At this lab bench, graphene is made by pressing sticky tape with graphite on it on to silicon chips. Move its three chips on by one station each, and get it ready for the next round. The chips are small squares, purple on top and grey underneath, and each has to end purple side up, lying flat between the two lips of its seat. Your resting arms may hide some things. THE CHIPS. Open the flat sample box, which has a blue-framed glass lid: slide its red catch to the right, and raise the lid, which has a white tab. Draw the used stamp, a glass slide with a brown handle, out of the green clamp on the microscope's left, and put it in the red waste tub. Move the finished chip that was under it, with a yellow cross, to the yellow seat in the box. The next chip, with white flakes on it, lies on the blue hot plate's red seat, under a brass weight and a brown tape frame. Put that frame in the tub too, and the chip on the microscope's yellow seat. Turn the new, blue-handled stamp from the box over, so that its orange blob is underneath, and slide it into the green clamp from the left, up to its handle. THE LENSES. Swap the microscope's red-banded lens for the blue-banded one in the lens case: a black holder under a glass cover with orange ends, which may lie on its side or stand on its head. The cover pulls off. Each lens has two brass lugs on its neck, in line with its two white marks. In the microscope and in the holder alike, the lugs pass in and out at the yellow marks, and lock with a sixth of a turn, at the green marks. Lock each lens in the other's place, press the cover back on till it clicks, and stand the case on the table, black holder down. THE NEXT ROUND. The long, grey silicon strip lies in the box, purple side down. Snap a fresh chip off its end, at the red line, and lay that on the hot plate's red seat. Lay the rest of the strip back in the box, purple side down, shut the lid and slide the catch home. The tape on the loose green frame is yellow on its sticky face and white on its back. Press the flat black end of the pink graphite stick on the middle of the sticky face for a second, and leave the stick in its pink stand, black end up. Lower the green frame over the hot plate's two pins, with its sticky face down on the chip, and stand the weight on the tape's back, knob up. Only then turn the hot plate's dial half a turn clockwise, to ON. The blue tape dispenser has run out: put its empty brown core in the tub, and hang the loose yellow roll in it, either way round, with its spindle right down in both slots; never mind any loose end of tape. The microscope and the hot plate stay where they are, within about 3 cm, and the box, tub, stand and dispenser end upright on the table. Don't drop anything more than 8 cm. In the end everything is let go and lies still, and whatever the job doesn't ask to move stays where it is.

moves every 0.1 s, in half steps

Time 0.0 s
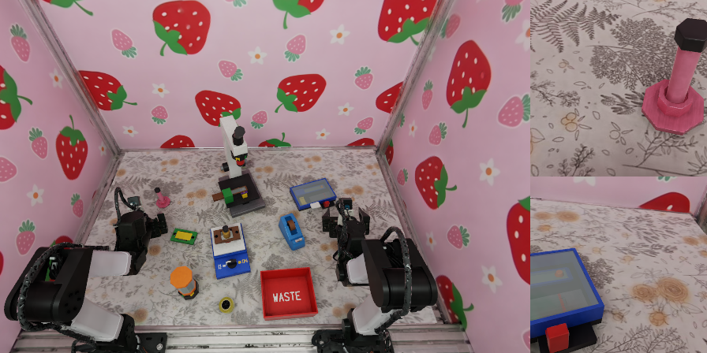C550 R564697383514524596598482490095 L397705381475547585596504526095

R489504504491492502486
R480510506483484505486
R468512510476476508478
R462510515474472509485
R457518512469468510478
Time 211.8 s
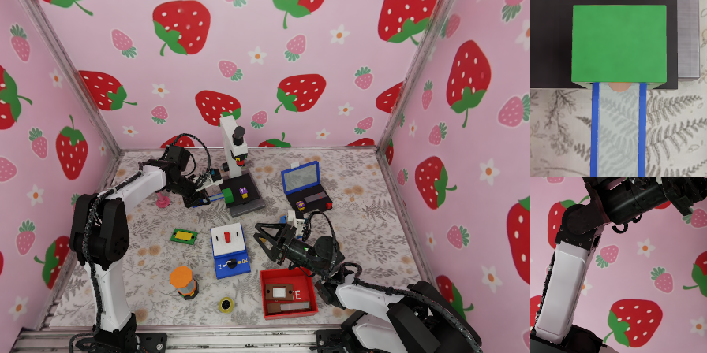C550 R492666346412492546487599492046 L449701395545587519537501407025

L542500514503502493490
L500500500500500500490
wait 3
L508500502
L511500504503502496490
L513502505
L517502507505502495490
L523502508505502495490
L528502512505504495490
L528502512505504495490
L534502513505502495490
L540502516505502495490
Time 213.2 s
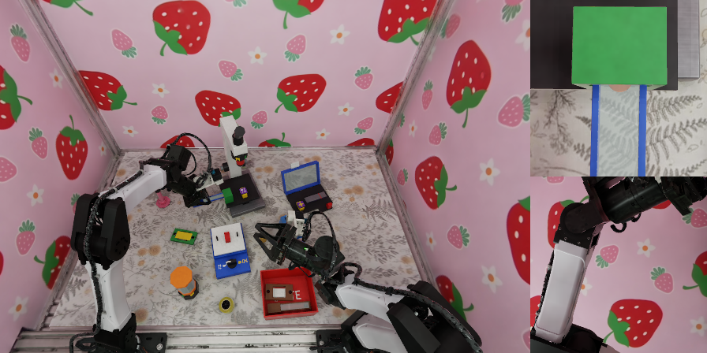C550 R492666346412492546487599492046 L449701395544588519537501407025

L540502516505502495490
L544502517503504493490
L542500516503504494490
L536502513503502494490
L540502514503502494490
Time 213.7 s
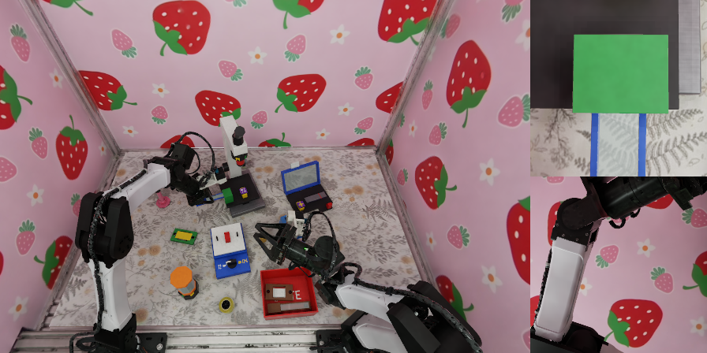C550 R492666346412492546487599492046 L451701396544588518537501407025

L546502517503502493490
L546502517505502493490
L540502514505502493490
L531502510503502493490
L523502508503502494490
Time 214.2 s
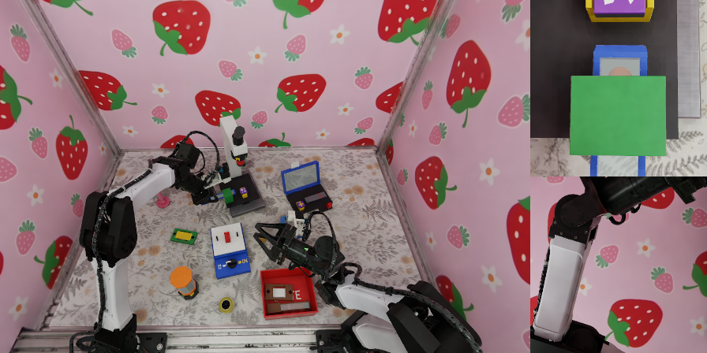C550 R492666346412492546487599492046 L455701398545587519536502407025

L519502508
L517502505
L517502505
L517502505
L517502505
L517502505
L515502505
L515502505
L515502505
L513502505
L513502505
L513502505
L513502505
L513502505
L513502505
L504502503500500498490
L496500501
L496500501500500500524
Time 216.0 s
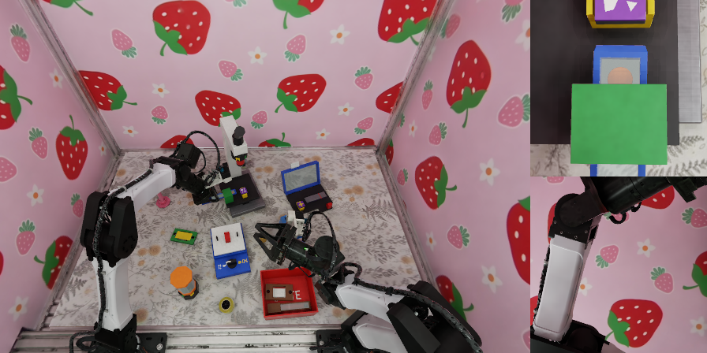C550 R492666346412492546487599492046 L456701398545587520536502407026

L496500499500500500524
L496500499500500500521
L494500499
L492500498
L490500498
L479502494
L468504488497498504500
L461504482495498505500
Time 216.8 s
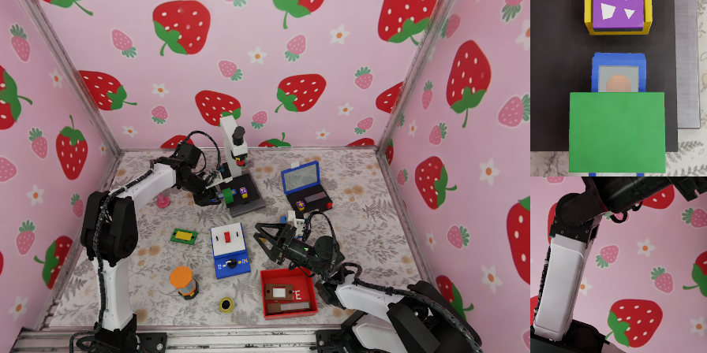C550 R492666346412492546487599492046 L456702398547586519536502407048

L457504480495498505500
L457500480497498506500
L465496481
L467490479
L467484481
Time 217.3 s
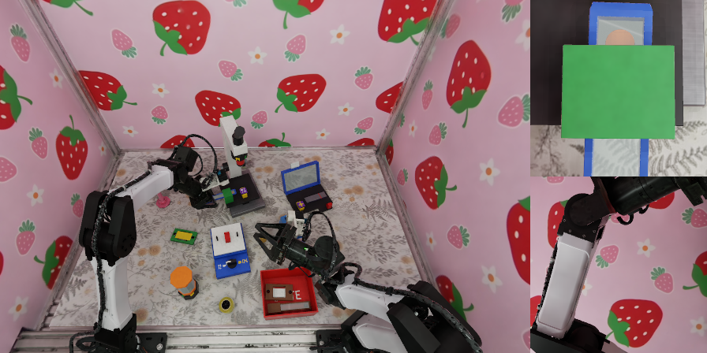C550 R492666346412492546487599492046 L453705397545587517536500407048

L463482481499500504500
L461478482
L467474483
L473474483
L479474482
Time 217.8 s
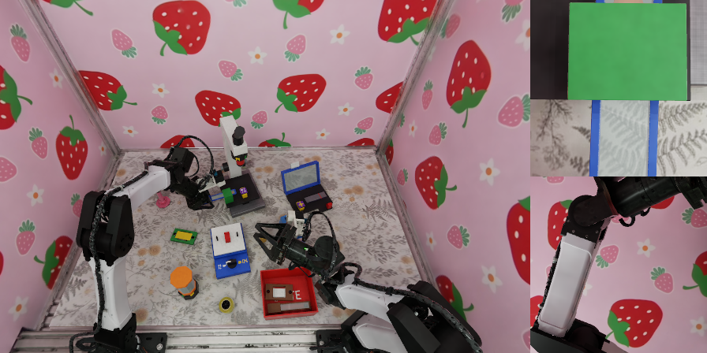C550 R492666346412492546487599492046 L450705396545588517536499407048

L481476482
L484478487
L489486494
L495500495
L497508495
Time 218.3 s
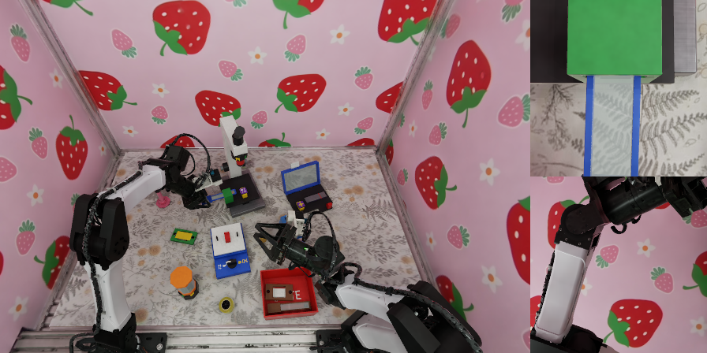C550 R492666346412492546487599492046 L448701394545588518536501407048

L497508495
L496506497
L496506497
L498504500
L498504500
L498504500
L498504500
L498504500
L498504500
L498504500
L498504500
L498504500
L498504500
L498504500
L498504500
L498504500
L498504500
L498504500
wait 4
L498502502500500500493
L498502502500500500493
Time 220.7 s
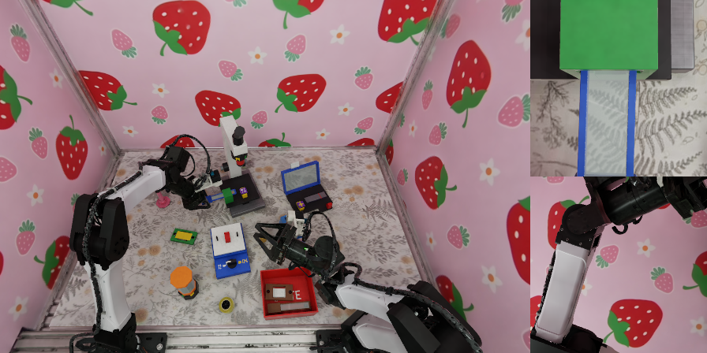C550 R492666346412492546487599492046 L448702394545588517536500407044

L500502500500500500486
L500502500500500500486
L500502500500500500486
L502500500500500500486
L502500500500500500486
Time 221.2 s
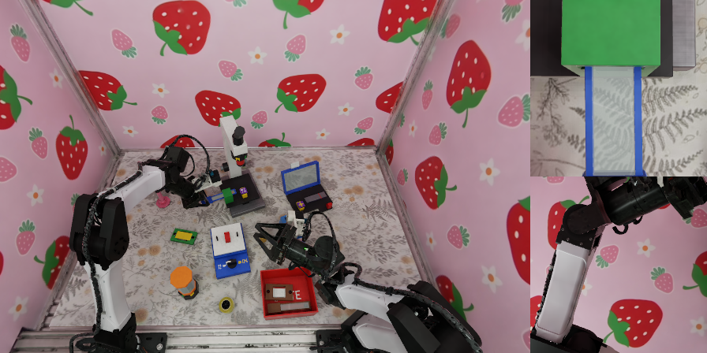C550 R492666346412492546487599492046 L448702394544588517536500407026

L502500500500500500486
L502500500500500500493
L502500500500500500493
L502500500500500500493
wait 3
L508500502500502498490
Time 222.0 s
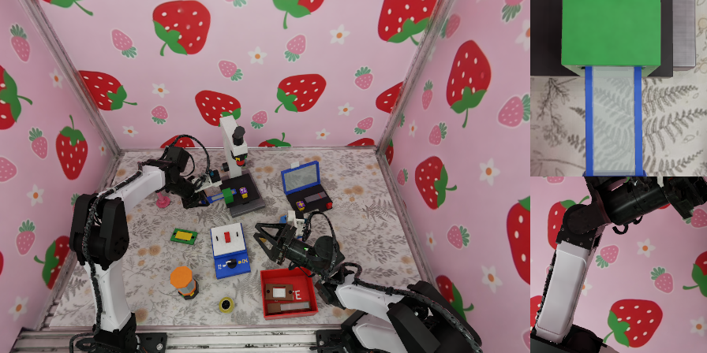C550 R492666346412492546487599492046 L448702394544588517536500407026

L514500503502504498490
L513500505
L515500507503504496490
L519502510505504495490
L524502511505504495490
L530502514505504495490
L532502514505504495490
L538502515505504493490
L541502518505504493490
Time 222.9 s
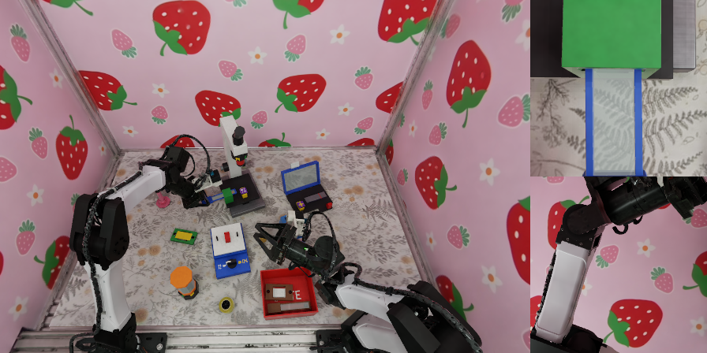C550 R492666346412492546487599492046 L448702394544588517537500407026

L543502518505506495490
L547502521505506495490
L549502522505506493490
L545502519503506493490
L545502519503506493490
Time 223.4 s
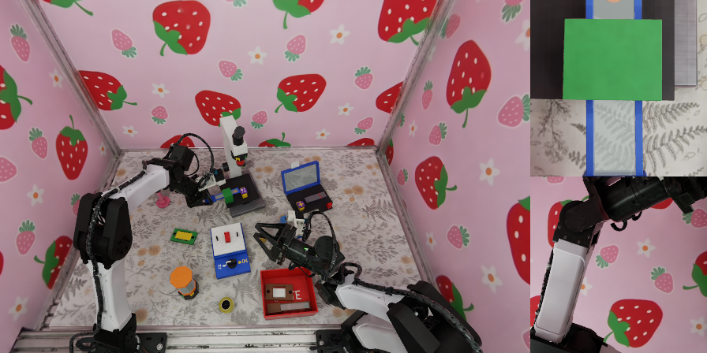C550 R492666346412492546487599492046 L450702395544588518537500407026

L547502519503506493490
L546504517503504493490
L544504517503504493490
L546504517503504493490
L546504517503506494490
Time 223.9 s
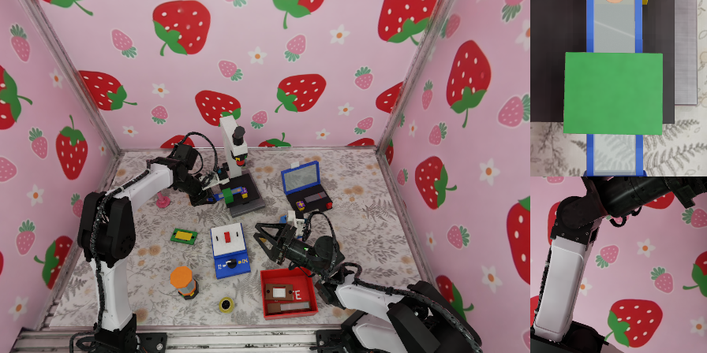C550 R492666346412492546487599492046 L454702396544588518537500407026

L547504519503506494490
L547504519503506494490
L546504517503504493490
L538504513503504493490
L534506513503504493490
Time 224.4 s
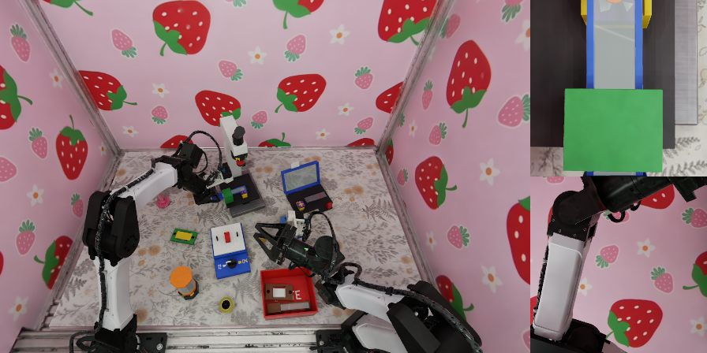C550 R492666346412492546487599492046 L456702398544588518537501407026

L532506512503506493490
L530504512503506493490
L530506512503506494490
L530506512503506494490
L530504512503506494490
L531504510503506493490
L529506510503506493490
L529506510503506494490
L529506510503506494490
L529506510503506494490
L529506510503506494490
L529504510503504493490
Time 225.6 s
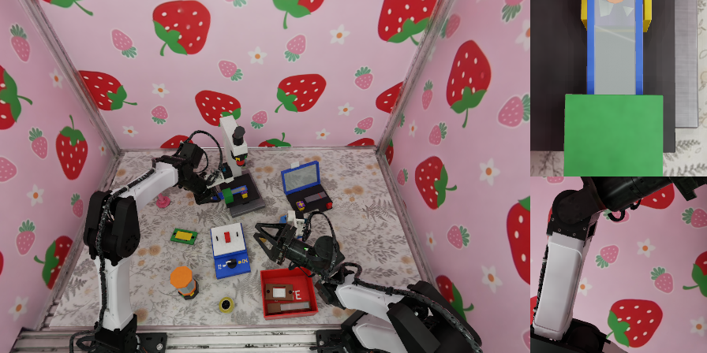C550 R492666346412492546487599492046 L457702398544588518537501407026

L527504509503504494490
L525504509503504494490
L525504509503504494490
R513512519492506488500 L517502507503504494490
R525522537484510477500 L507500505503504493490
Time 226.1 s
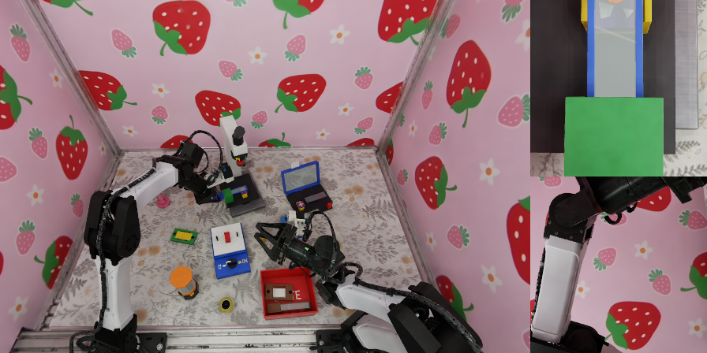C550 R494667347413494548489599491046 L457702398544588518536501407026

R535530551478514465500 L507502505503504493525
R535540553473514460500 L509502506503504494525
R533560549466512455500 L506502503503502494518
R534574545462512452500 L500506498
R536574544462512452500 L491498494
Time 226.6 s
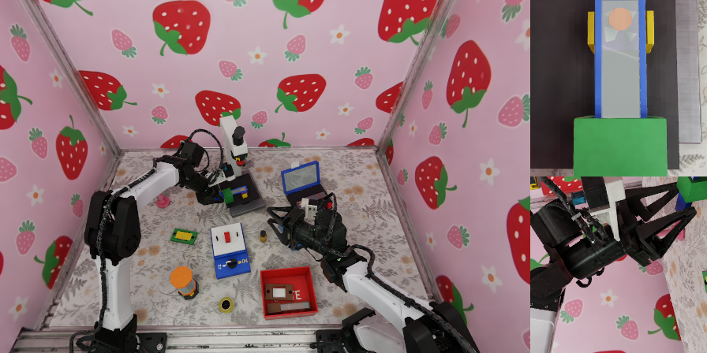C550 R501668359420515558505598481046 L459701399547586520536502407050

R538574544462512454500 L484488489
R542574545462514454500 L476478485
R544572545462516452500 L470468484
R546566546464518452495 L459450478
R549564544466518453495 L447432478
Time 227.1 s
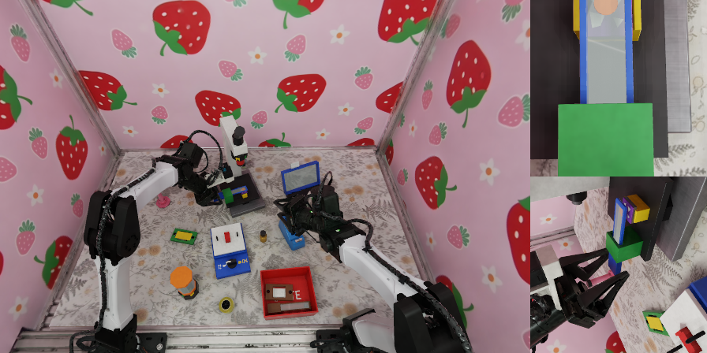C550 R508676371435548559527587459043 L457701397546587517535500406050

R553564545466518453500 L437412478
R555564543466518453500 L434400475
R555562543466520453500 L451418478
R557560542466520453500 L469442482
R558558540464520452500 L485464483
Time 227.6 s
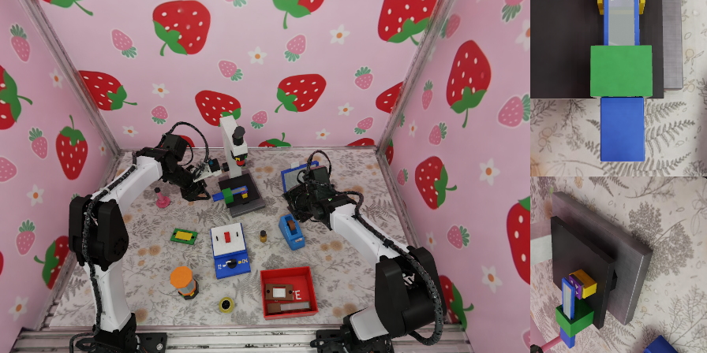C550 R516684383457572555541569441041 L449691396547586519535501406050

R562558540464520452500 L488474488
R562558536464520452500 L490474490
R563558532464520452500 L489472492
R563558530462520452500 L489472494
R565556531463520450500 L489472494
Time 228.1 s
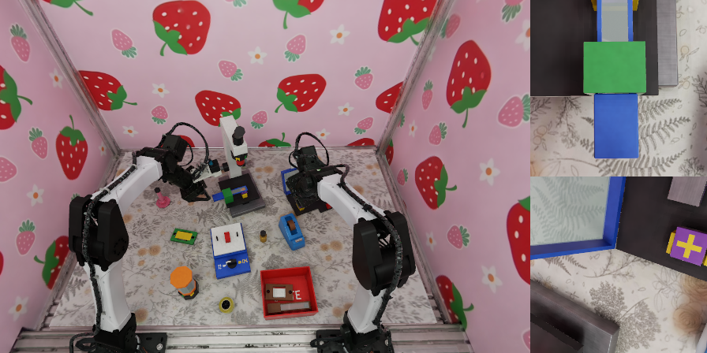C550 R523690395483588545547547426041 L449691395547587517535500406050

R568554529463522450500 L489472494
R569554523461522450500 L489472494
R557544503469516461500 L489472494
R556544496468516463500 L489472496
R554540492470516466500 L490472498
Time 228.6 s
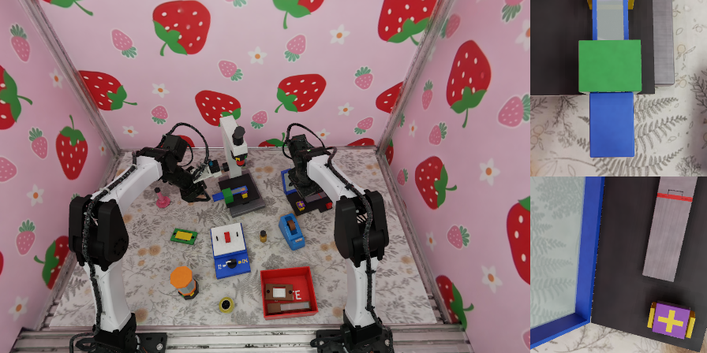C550 R530696403504594534549528417041 L449691394547587517534499406050

R549536507472516466500 L490472498
R542534496477514473500 L490472498
R539534487476512475500 L490474498
R538528485478512477500 L488474498
R536526491478512477500 L488474498
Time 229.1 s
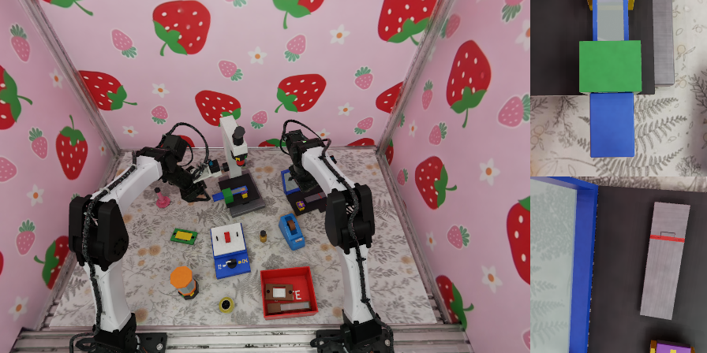C550 R534698408517595526546516413041 L449691394547587517534500406050

R534530490480512478500 L488474498
R533532486478510477500 L488474498
R534530484477510479500 L488474498
R533528486479510480500 L490476498
R530526481481508482500 L496484499
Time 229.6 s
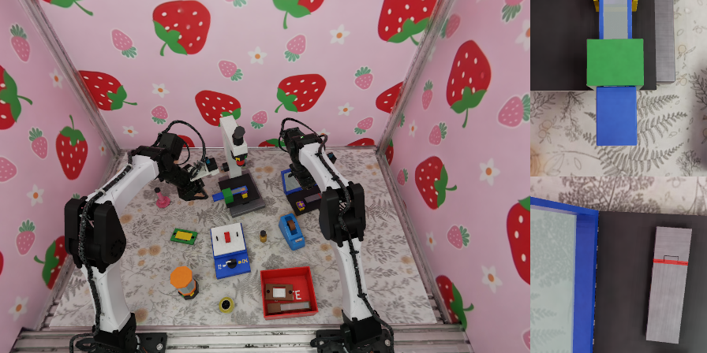C550 R536700412524595521544509411041 L448688394547586519535501406050

R527524477483506484500 L500496498
R523522476484506487500
R521520477486506487500
R518520481488506490500
R518522481488504490500
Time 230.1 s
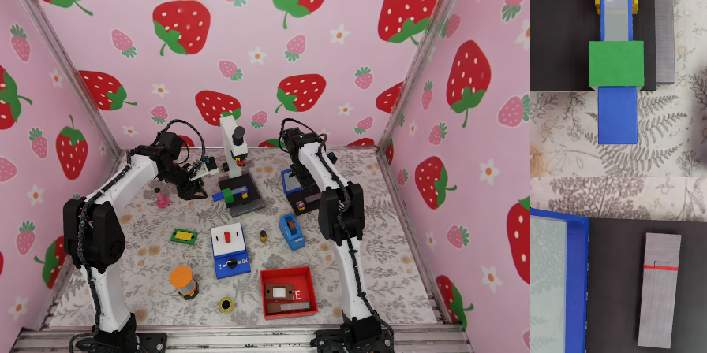C550 R537700411526595520543507410041 L448687394547586519535501406050

R518522481488504490500
R518522481488504490500
R518522481488504490500
R518522481488504490500
R518522481488504490500
R516520483487504491500
R510516488491502494500
R505506493
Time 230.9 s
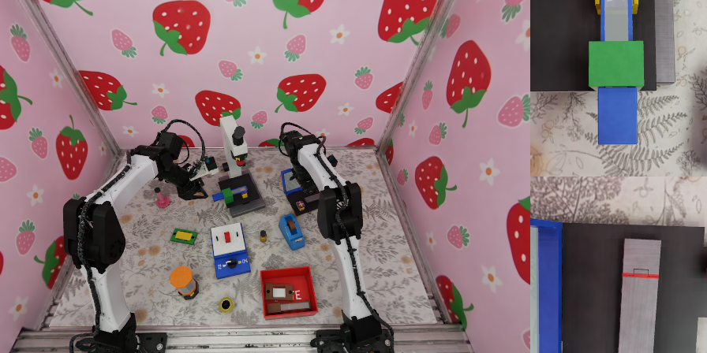C550 R539703409530594514542500409041 L448687394547586519535501406050

R502498498
R502496498
R500496498
R500496498
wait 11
R512520502502504500500
R522540504502508500500
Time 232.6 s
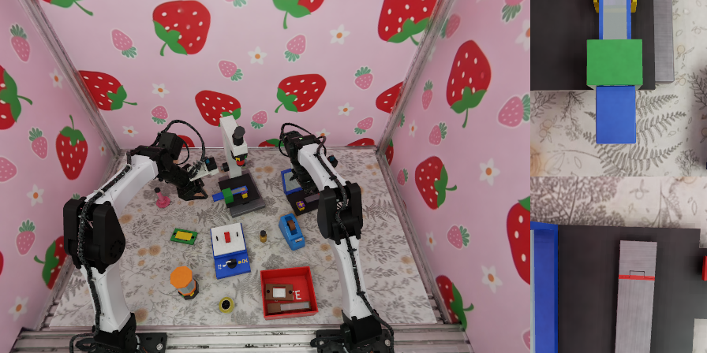C550 R540704408531594513541499409041 L448687394547586519535501406050

R522544502500508500500
R521538506504508501500
R514534511506506501500
R513538507
R511532508
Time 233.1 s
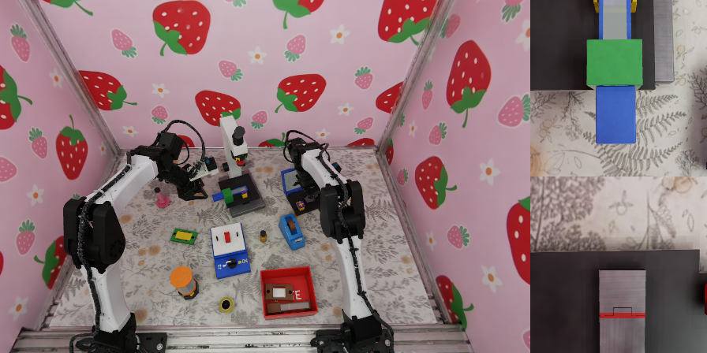C550 R544712408532594511537498407041 L448687394547586519535501406050

R509528508
R505524507
R503522505
R502522502
R502524500
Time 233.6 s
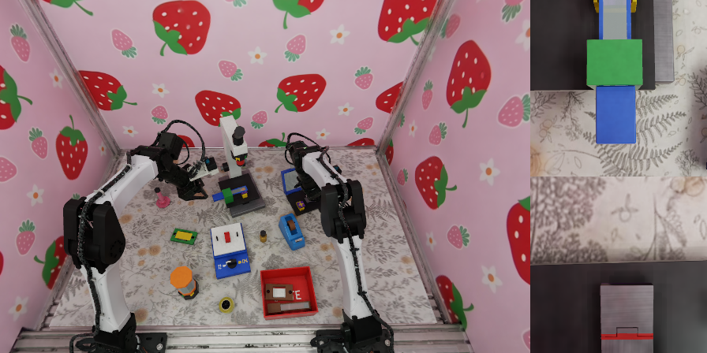C550 R545715409532594512537499407041 L448687394547586519535501406050

R502524500
R502520500
R502516500
R502514500
R502512498
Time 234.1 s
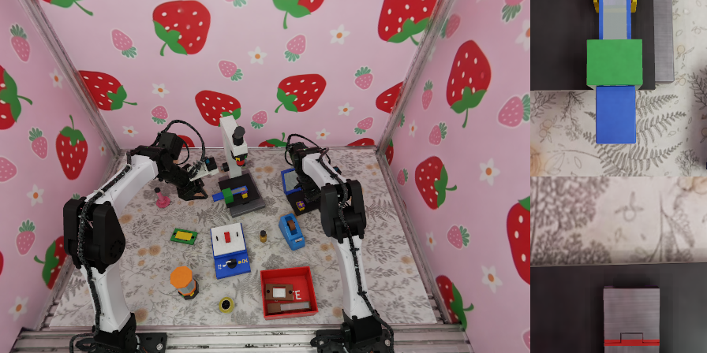C550 R545716409531594513537500407041 L448687394547586519535501406050

R502514498
R503514496
R503514496
R503514496
R503512496
R503512496
R503512496
R503512496
R503512496
R503510496
R500508498
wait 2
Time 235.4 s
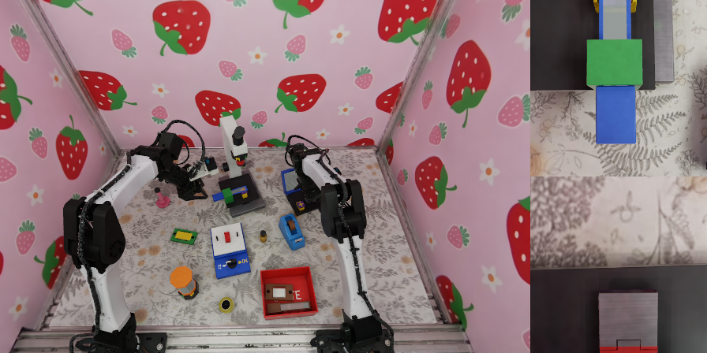C550 R545717409532594512537500407041 L448687394547586519535501406050

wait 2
R500504500
R500506500
R500506500
R500506500
R500506498
R500506498
R500506498
R500506498
R500506498
R500506498
R500506498
R500506498
R500506498
R498506498
R500506498
R500506498498502500460
R500506498498502500460
R498506498498502502478
R498506498498500502478
R498506498498500502478
R498506498
R498506498
R498506498
R498506498
R498504498
R498504498
R498504498
R498504498
R498504498
R498504498
R498504498
R498504498
R498504498
R498504498
R498504498
R498504498
R498504498
R498504498
R498504498
R498504498
R498504498
R498504498
R498504498
R498504498
R498504498
R498476498 L506490489487492495500
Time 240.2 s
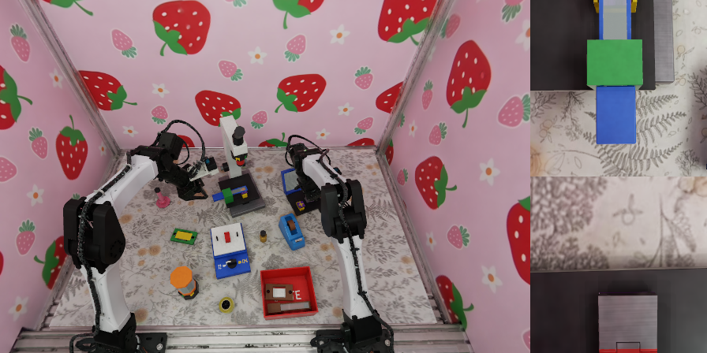C550 R545717409532594512537500407023 L448687394547586519535501406050

R498450498 L513480476476482489500
R491432492502496498490 L517472465467474483500
R485414491507492495490 L518466461461470480500
R478414488519480487490 L518462457459468480505
R474404489532470484490 L521456455459466480505
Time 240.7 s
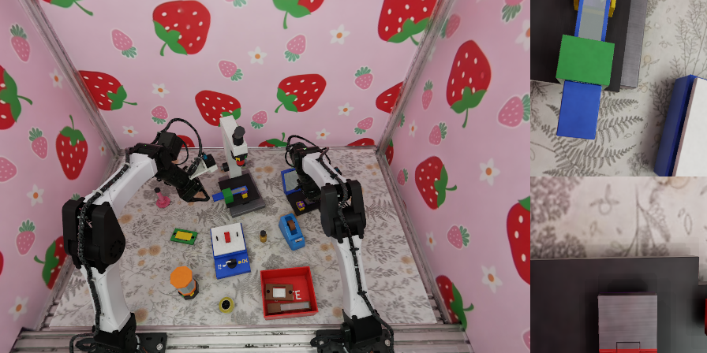C550 R545716405532594508539494408023 L450685389553584510548480415054

R463398491545462478490 L521454455459464480505
R458392508555458478490 L521450453459464478500
R459396521561456477490 L522442451459464478500
R463402523561458477490 L522436451462466476500
R465402524561458477490 L522436449462466476500
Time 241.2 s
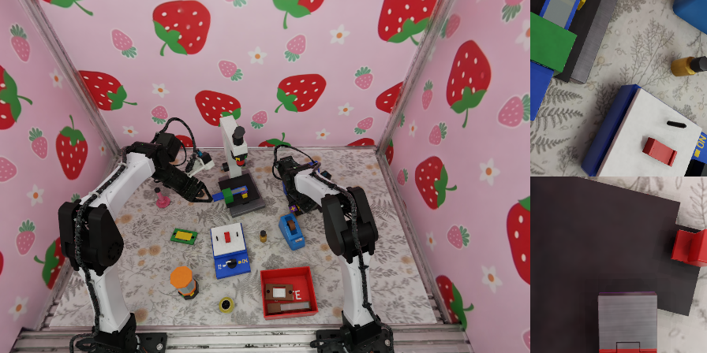C550 R538711396537588530563501422023 L453679382561579502561455435057

R463398523561460477490 L522440447459466478500
R459394523563458478490 L520446447457466478505
R457392520563460479490 L521452445455466477505
R458390518563460479490 L521454445455466477505
R458388518565460482490 L520452447457466478500
